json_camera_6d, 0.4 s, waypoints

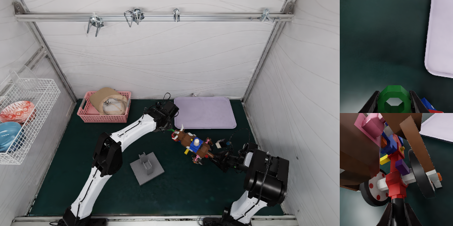R 213 226 911, -77 -5 64, 61 -39 69, 19. L -44 68 996, -3 14 99, 98 -17 6, 40. Camera 900, 0 -65 -76
{"right": {"position": [0.213, 0.226, 0.911], "rotation": [-0.215, -0.921, -0.325, 0.607, -0.387, 0.695], "gripper": 0.019}, "left": {"position": [-0.044, 0.068, 0.996], "rotation": [-0.178, -0.975, 0.131, 0.983, -0.172, 0.058], "gripper": 0.040}}

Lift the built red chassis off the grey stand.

{"right": {"position": [0.199, 0.254, 0.901], "rotation": [-0.137, -0.957, -0.257, 0.577, -0.288, 0.764], "gripper": 0.000}, "left": {"position": [-0.048, 0.091, 0.993], "rotation": [-0.110, -0.973, 0.204, 0.992, -0.094, 0.086], "gripper": 0.000}}
